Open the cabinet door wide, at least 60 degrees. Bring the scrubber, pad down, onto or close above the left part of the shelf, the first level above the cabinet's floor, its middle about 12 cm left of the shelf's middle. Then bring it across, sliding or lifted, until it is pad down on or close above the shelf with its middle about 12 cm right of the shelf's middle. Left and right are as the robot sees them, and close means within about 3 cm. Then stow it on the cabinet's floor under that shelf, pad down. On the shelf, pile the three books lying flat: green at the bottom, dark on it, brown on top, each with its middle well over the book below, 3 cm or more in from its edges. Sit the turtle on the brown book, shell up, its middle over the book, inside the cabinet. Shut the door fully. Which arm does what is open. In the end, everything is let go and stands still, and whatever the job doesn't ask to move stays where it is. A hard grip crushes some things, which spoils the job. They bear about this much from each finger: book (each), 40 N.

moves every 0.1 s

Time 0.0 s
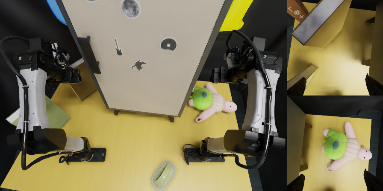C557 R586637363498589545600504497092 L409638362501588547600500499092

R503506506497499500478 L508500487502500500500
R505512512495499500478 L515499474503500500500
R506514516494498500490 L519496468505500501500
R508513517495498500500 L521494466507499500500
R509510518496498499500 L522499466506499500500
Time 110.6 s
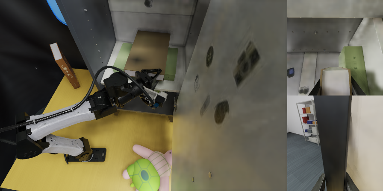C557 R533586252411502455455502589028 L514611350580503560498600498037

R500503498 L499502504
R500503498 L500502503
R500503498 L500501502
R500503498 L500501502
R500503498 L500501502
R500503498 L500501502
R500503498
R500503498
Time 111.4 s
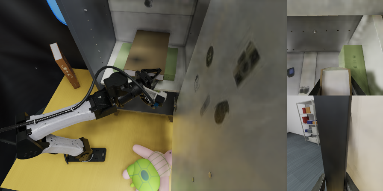C557 R533586252411502455455502589028 L514612351580503560497600499037

R500503498
R500503498
R500503498 L500500501500500500525
R500503498 L500500501500500500525
R500503498 L501500499500501500514
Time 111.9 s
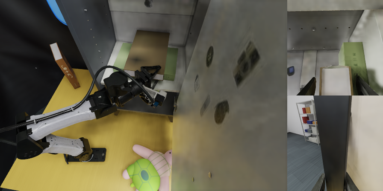C557 R533586252411502455455502589028 L514612352579503562496600500061

R500503498 L502500497
R500503498 L502500497
R500503498 L502500497
R500503498 L500499496
R500503498 L497498495500501499500
R500503498 L494498483
R500503498 L491498470
R500503498 L482495462500500497500
R500503498 L475494460500499496500
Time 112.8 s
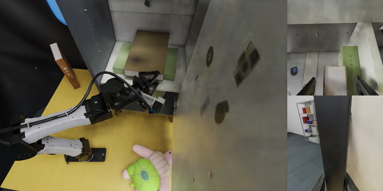C557 R533586252411502455455502589028 L511612343580502560497600500061

R500503498 L476495472500498496500
R500503498 L470496484498496494500
R500503498 L463499492497495493500
R500503498 L457499492496495492500
R500503498 L455496495496495490500
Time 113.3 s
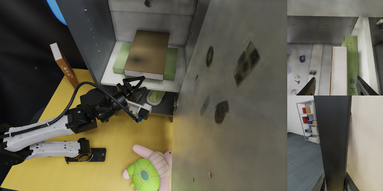C557 R533586252411502455455502589028 L497609337577495564505600501061

R500503498 L455497498496494488500
R500503498 L456500500495495489500
R500503498 L469502503495496492500
R500503498 L469501503496495491500
R500503498 L466503502496495490500
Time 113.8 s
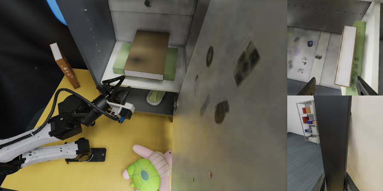C557 R533586252411502455455502589028 L481607336571487569518598500061

R500503498 L458504503496494489500
R500503498 L469501502496496491500
R500503498 L470502501496496490500
R500503498 L467506500496496490500
R500503498 L459506500497495488500
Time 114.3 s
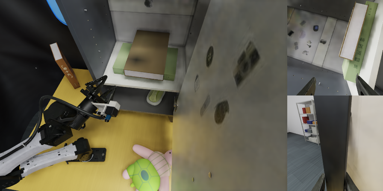C557 R533586252411502455455502589028 L465608338561480577531595501061

R500503498 L458504498497494485500
R500503498 L460507497496495485500
R500503498 L466509497496496487500
R500503498 L465510499496494485500
R500503498 L466513500495493484500
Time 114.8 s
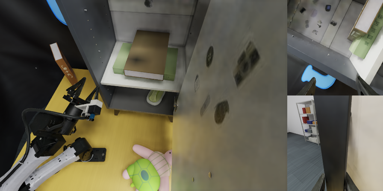C557 R533586252411502455455502589028 L446610338544471585547588505061

R500503498 L477511500496496487500
R500503498 L480514506495495486500
R500503498 L479519512493493485500
R500503498 L477523519492491484500
R500503498 L479522523493491482500
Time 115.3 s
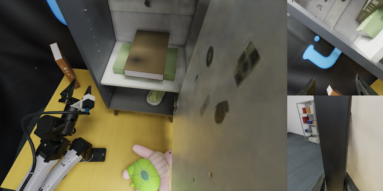C557 R533586252411502455455502589028 L434617344523471593559580510061

R500503498 L487519519494495485500
R500503498 L490523524493496486500
R500503498 L488525528493495485500
R500503498 L486529531492494485500
R500503498 L485531532492495484500
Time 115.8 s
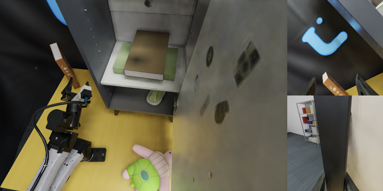C557 R533586252411502455455502589028 L426625354505474596571569515061

R500503498 L483530531493495484500
R500503498 L482531531493495484500
R500503498 L490525521494498488500
R500503498 L487523520496497486500
R500503498 L481520521498495484500
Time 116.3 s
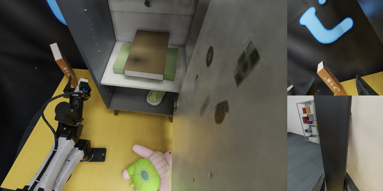C557 R533586252411502455455502589028 L418633365492478597580557520061

R500503498 L479522522497495484500
R500503498 L478528523496494483500
R500503498 L476525522499494482500
R500503498 L478524519499494484500
R500503498 L477528519498494484500
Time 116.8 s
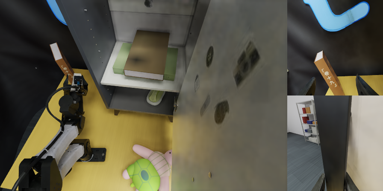C557 R533586252411502455455502589028 L408641374479481596587542527061

R500503498 L475526519499493483500
R500503498 L478524516499494485500
R500503498 L479525517498494485500
R500503498 L479523518500494486500
R500503498 L478524519500493486500
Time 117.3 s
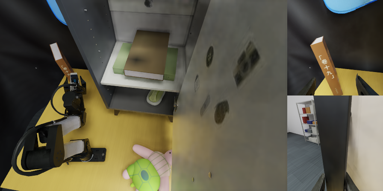C557 R533586252411502455455502589028 L399655382468491594590529533061

R500503498 L478523521501493486500
R500503498 L477519522502493486500
R500503498 L477518523503493487500
R500503498 L478518522504493487500
R500503498 L480517520504493488500
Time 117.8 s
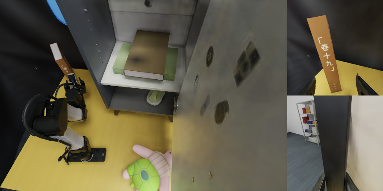C557 R533586252411502455455502589028 L390668390459498591590516541061

R500503498 L482516518503494489500
R500503498 L487506512504495493500
R500503498 L489503511505496494500
R500503498 L490503510504496495500
R500503498 L489505511503496495500
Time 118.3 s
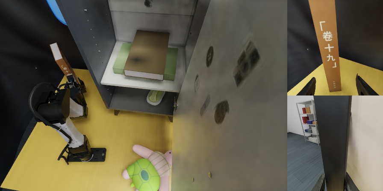C557 R533586252411502455455502589028 L386675393454502589589509546061

R500503498 L491503509503497495500
R500503498 L491500509504497496500
R500503498 L492500508504497496500
R500503498 L493501508504497497500
R500503498 L493500507504498497500
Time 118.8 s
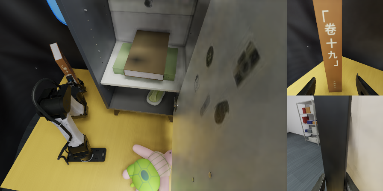C557 R533586252411502455455502589028 L384679395452502588588505548061

R500503498 L493500507503498497500
R500503498 L494498506503498498500
R500503498 L497495506503499498500
R500503498 L497494505503499499500
R500503498 L497494505503499499500
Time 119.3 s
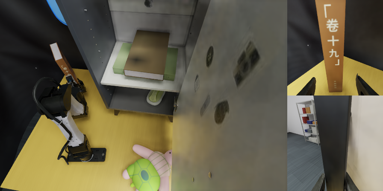C557 R533586252411502455455502589028 L383680396451503587587504549061

R500503498 L497494505503499499500
R500503498 L497494504
R500503498 L498496503
R500503498 L499498501
R500503498
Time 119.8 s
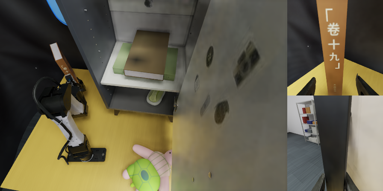C557 R533586252411502455455502589028 L382679397450501587587502550061

R500503498
R500503498
R500503498
R500503498
R500503498
R500503498 L494500509500500500510
R500503498 L488499518500500500510
R500503498 L485500523499500500505
R500503498 L487502521
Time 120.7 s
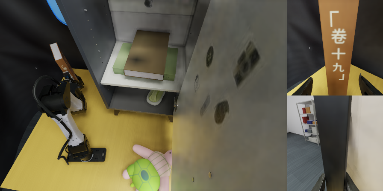C557 R533586252411502455455502589028 L377677402448500585585501552071

R500503498 L492502518
R500503498 L497503512499503500500
R500503498 L498503511499503500500
R500503498 L498504511498503500500
R500503498 L498503511498503500500
